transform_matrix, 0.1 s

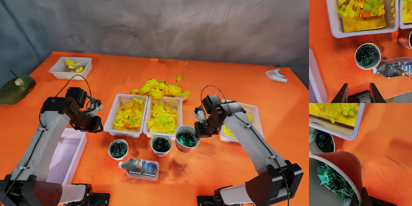R 260 -209 207, 8 24 -97, 21 -95 -22, 6. L 257 271 249, 23 -24 -94, -20 -96 20, 33. Camera -88 15 834, 66 -1 -75, 2 -100 3
right matrix: 0.975 0.207 0.084 0.260 0.182 -0.954 0.238 -0.209 0.129 -0.217 -0.968 0.207; gripper: 0.006
left matrix: 0.954 -0.196 0.227 0.257 -0.140 -0.960 -0.242 0.271 0.265 0.199 -0.943 0.249; gripper: 0.033

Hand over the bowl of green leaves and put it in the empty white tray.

right matrix: 0.980 0.170 0.103 0.274 0.144 -0.964 0.226 -0.173 0.138 -0.206 -0.969 0.214; gripper: 0.005
left matrix: 0.959 -0.176 0.224 0.271 -0.123 -0.966 -0.228 0.243 0.257 0.191 -0.947 0.254; gripper: 0.032
